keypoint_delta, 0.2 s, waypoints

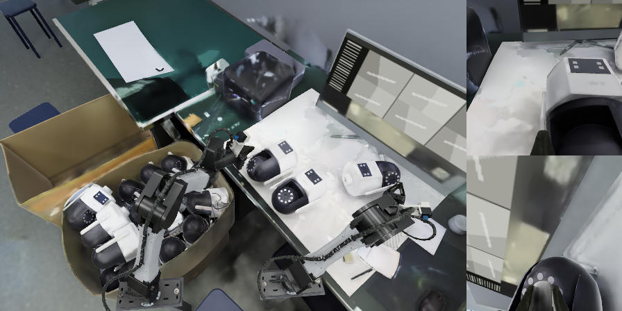R 592 882 444, 57 -3 82, 30 94 -18, 17. L 60 851 594, 82 22 52, 54 -1 -84, 0. Camera 981, -1 83 55, 100 1 0

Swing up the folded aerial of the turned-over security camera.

R497498500503500498503490499 L500500500500499500500499500
